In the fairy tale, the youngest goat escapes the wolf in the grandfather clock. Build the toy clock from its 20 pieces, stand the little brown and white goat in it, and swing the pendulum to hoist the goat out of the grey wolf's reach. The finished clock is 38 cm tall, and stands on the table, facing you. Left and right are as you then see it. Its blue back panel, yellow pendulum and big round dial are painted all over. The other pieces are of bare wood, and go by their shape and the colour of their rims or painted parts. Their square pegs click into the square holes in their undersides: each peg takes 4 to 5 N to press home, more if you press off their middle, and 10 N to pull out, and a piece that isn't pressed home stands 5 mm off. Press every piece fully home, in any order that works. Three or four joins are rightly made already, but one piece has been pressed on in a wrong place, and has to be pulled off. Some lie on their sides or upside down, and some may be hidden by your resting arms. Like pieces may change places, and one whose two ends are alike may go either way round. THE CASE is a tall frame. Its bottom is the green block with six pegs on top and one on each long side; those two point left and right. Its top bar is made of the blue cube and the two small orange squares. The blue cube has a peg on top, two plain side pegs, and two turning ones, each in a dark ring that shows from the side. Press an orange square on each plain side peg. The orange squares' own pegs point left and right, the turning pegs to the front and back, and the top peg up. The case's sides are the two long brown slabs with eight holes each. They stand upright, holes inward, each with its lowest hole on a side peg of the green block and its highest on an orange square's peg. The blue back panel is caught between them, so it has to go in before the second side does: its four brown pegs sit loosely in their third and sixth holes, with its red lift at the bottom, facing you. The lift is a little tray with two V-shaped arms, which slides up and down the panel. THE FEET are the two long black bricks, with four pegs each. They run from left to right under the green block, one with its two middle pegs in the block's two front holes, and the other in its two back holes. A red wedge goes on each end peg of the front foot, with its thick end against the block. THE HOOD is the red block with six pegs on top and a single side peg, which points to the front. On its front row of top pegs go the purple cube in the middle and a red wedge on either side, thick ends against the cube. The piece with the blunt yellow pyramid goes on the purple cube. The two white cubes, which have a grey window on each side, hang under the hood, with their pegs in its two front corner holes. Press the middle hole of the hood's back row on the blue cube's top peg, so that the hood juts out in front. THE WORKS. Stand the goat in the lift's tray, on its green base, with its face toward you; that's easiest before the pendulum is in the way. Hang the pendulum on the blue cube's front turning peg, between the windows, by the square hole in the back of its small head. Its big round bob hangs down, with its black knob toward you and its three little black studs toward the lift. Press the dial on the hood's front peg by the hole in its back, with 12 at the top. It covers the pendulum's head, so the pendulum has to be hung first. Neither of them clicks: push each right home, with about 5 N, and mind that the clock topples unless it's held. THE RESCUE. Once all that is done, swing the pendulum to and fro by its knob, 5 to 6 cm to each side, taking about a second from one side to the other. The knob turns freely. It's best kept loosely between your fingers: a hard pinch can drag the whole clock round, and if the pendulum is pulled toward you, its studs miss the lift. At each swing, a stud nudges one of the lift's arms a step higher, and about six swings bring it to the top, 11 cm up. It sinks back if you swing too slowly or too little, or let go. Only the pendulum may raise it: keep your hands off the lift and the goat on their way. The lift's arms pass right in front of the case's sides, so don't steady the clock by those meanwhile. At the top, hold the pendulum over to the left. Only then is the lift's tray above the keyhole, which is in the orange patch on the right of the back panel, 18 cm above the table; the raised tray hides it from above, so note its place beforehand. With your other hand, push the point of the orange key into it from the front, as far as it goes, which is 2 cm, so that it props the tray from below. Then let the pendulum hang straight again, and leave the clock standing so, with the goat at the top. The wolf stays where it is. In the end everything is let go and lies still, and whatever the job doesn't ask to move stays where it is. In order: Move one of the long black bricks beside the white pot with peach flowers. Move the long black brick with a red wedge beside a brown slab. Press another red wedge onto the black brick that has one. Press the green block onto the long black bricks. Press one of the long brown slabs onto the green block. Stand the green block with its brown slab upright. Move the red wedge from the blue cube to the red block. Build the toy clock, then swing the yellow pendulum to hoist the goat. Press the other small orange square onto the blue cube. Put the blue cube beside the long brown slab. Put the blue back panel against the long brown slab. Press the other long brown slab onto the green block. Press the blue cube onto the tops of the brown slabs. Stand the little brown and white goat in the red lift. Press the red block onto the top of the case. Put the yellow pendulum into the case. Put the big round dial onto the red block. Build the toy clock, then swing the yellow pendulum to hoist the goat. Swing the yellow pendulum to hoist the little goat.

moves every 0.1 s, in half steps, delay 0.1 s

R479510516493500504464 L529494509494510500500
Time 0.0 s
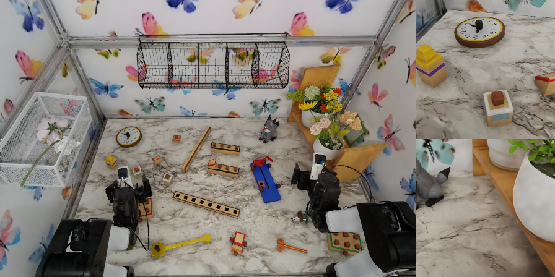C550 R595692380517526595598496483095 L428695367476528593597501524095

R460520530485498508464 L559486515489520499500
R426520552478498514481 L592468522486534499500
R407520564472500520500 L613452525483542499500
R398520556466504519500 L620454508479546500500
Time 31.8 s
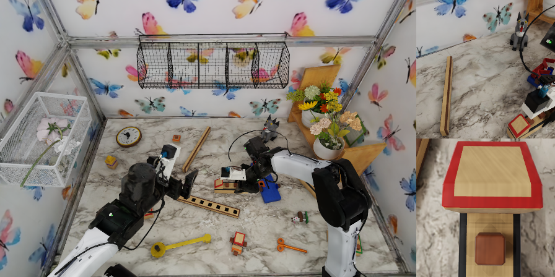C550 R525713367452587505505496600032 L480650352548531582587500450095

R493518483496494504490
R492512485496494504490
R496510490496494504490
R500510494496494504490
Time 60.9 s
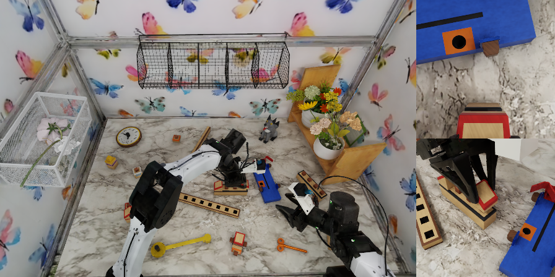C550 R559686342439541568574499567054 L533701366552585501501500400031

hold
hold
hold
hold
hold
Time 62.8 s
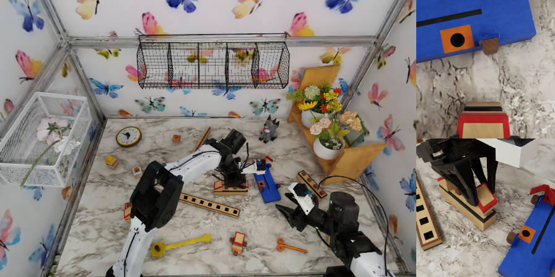C550 R559686342439540568574498568054 L533702366551586500500501400031

hold
hold
hold
hold
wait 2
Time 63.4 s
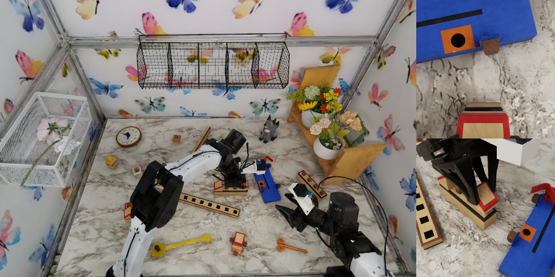C550 R559686342439540568574498568054 L533702366551586501500501400031

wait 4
L497504497
L497504497
L497506497
L497506497
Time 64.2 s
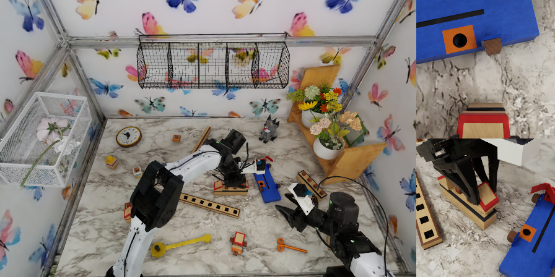C550 R559686342439540568574498568054 L533702366552586501500501400031

L499508499
L497510497
L499510499
L497510497
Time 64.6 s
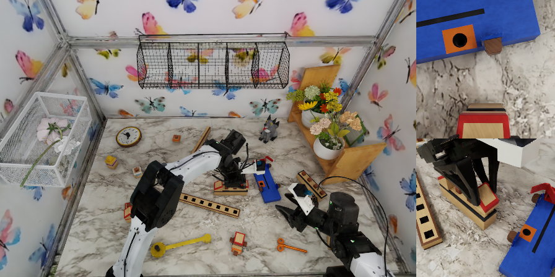C550 R559686342439540568574498568054 L533702367552585501500501400031

L497510497
L496510496
L496510496
L495512494
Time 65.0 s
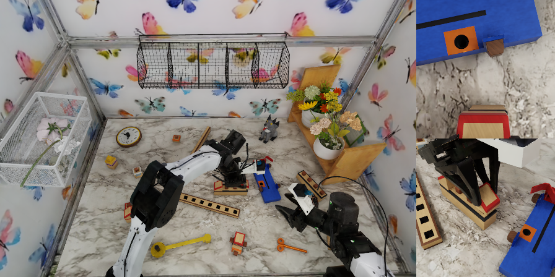C550 R559686342439540568574498568054 L533703367552585502500502400031

L495512494
L495510494
L495512494
L495512494
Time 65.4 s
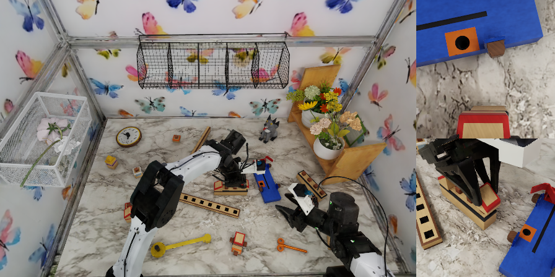C550 R559686342438540568573498568054 L533702367553585502500502400031

L495512494
L495510494
L493512493
L495512494
L495512494
L493512493
L493512493
L493510493
L499502499499500501490
L502492506500500500490
L501482504
L499474501
L499464499
L499456499
L500448500
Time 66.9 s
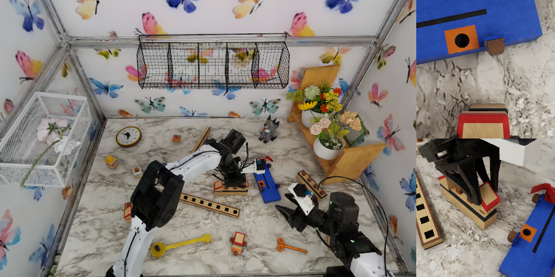C550 R559686342438540568573498568054 L533702367552586501500501400031

L501444499
L501450499
L501456501
L501466501
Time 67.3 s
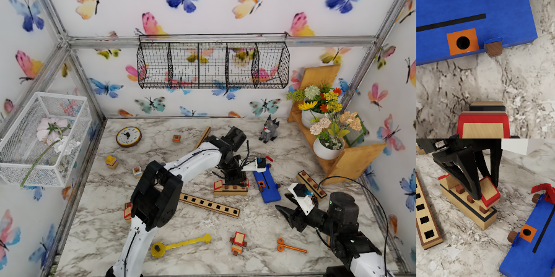C550 R559686342438540568573498568054 L533699367551586500500500400031

L501474501504500496490
L504480502504500496490
L503486503504500496490
L503490503504500496490
L503490500
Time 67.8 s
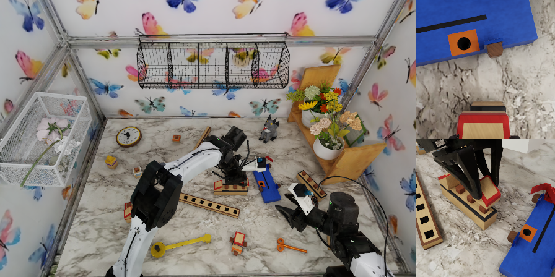C550 R559686342438540568573498568054 L533699367551586501500500400031

L503486500
L501484501
L503482500
L501482499
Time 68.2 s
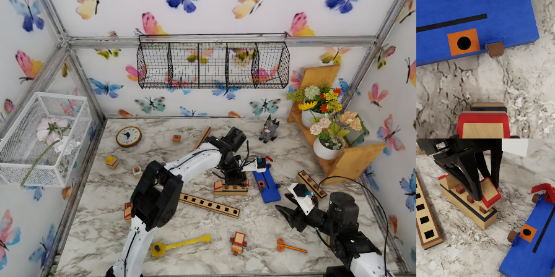C550 R559686342438540568573498568054 L533700367552586501500501400031

L501484499
L501484499
L501482499
L501482499
L501482499
L501482499
L501482499
L503480500
R499502499499500501500 L501480499
R497504497 L501480501
R497504497 L503480500
R499504496 L503480500
R499500499 L503480500
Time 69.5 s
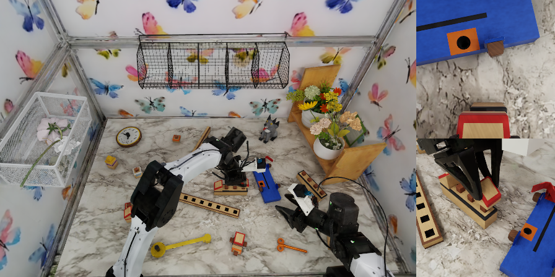C550 R559687342438540568573498568054 L533700367552586501500501400031

R499496501 L503480500
L501480501
L503482500
L501482501
L501482499
R499496501 L503482500
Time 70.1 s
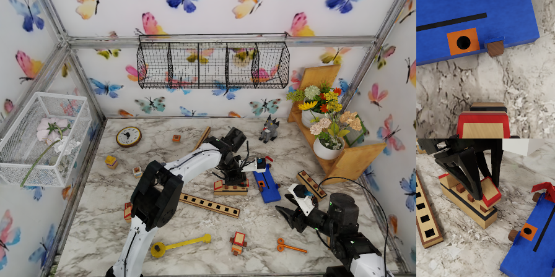C550 R559687342438540568573498568054 L533700367552586501500501400031

R499496501 L501482501
R499494501 L503482500
R499494501 L503482500
R499494501 L503482500
R499494501 L503482500
R499494501 L501482501
R499494501 L501482501
R499494501 L500486500
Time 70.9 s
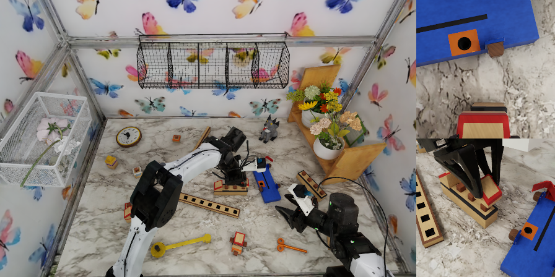C550 R559687341438540568573498568054 L533699367552585501500501400031

R499496501 L501492499
L500494500
L500494500
L501496499
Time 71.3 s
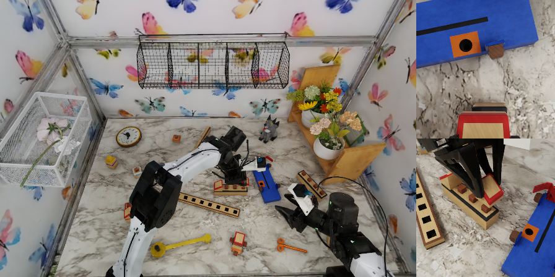C550 R558687342438540567573499568054 L533699367552585502500502400031

L500496500
L500494500
L501494499
L501496499
L500496500
L500496500
L500496500
L500500497
L500506494499500501490
L500510492
L499514490
L499514490
L502506493
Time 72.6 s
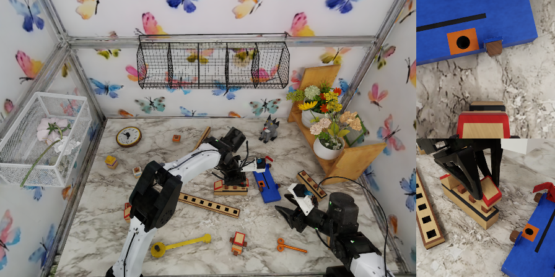C550 R558687342438540567573499568054 L533700367552586501500501400031

L503498497
L504498499
L504498496
L504498496
